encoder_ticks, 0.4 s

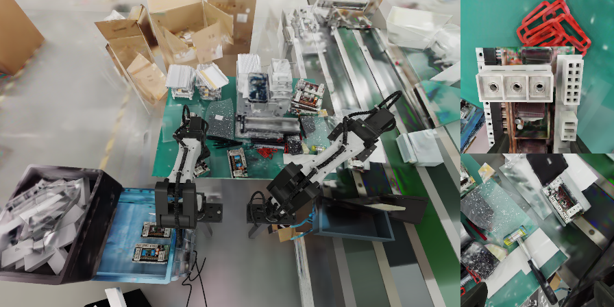R joints -53 76 79 -59 -6 -9, 215 -410 240, 41 -38 -83, -68 -74 0, 94. L joints -1 67 44 -57 -7 -34, 212 172 83, 19 12 -97, 56 -83 0, 51. Camera -185 36 905, 46 -1 -89, 2 -100 2
1450,2917,2942,1377,1982,1951,94,2040,2810,2554,1405,1967,1659,51

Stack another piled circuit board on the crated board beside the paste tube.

1450,2917,2942,1377,1982,1951,94,2498,2760,2510,1412,2020,1919,10
